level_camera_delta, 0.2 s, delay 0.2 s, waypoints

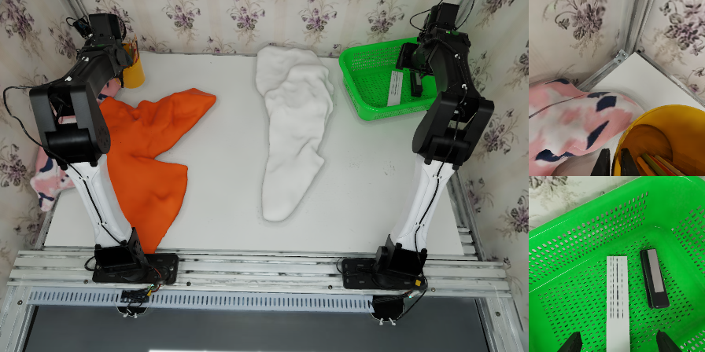R 445 696 729, 17 80 58, 96 0 -27, 56. L -448 694 718, -49 64 59, 72 -8 69, 6. Camera 839, 1 89 45, 100 -1 0

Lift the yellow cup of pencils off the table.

R500500500499500500500 L499464499508498503494
